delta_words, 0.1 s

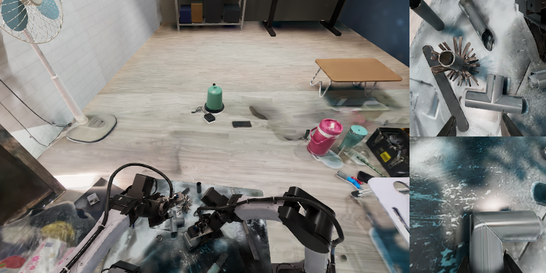R -25 829 220, -60 71 -37, -52 1 86, 29. L -139 742 298, 45 85 27, 32 12 -94, 38. Camera 848, 0 73 68, 100 0 0

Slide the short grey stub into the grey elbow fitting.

R left 3 down 2 tipaway 0 close 29 L left 6 down 2 away 4 ccw 1 tipleft 2 open 1
